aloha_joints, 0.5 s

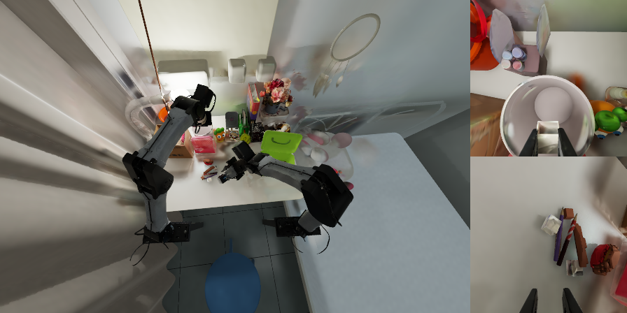R joints 41 106 64 -17 -32 -81, 263 37 64, -2 68 -73, 77 48 42, 25. L joints -24 128 128 -66 -19 -25, 502 146 180, 50 14 -86, 11 -99 -10, 18. Camera 51 2 730, 41 -3 -91, -4 -100 2
[-0.415, 2.231, 2.241, -1.151, -0.334, -0.433, 0.19, 0.713, 1.857, 1.111, -0.297, -0.553, -1.406, 0.26]

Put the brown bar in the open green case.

[-0.385, 2.269, 2.306, -1.094, -0.328, -0.363, 0.00, 0.738, 1.884, 1.120, -0.211, -0.577, -1.408, 0.26]
